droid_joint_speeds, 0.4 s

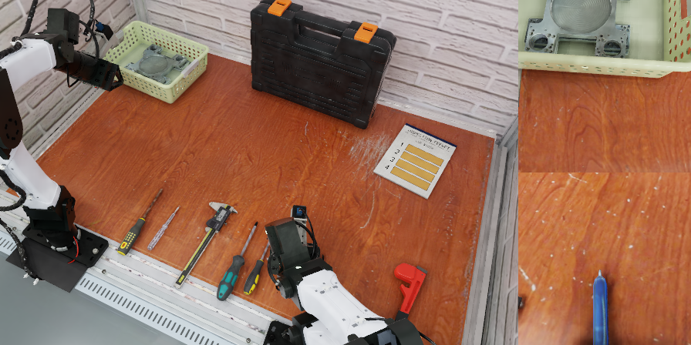R joints 42 50 9 -13 18 22, 186 -188 14, 61 19 -77, 31 -95 0, 40. L joints 22 85 65 -33 14 18, 378 413 154, 61 -1 -79, -1 -100 0, 65. Camera -236 -295 882, 55 25 -80, 42 -91 0

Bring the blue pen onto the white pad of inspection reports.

[-0.01, 0.00, 0.00, -0.01, 0.01, 0.01, 0.62, 0.00, 0.00, 0.00, 0.00, 0.00, 0.00, 0.29]
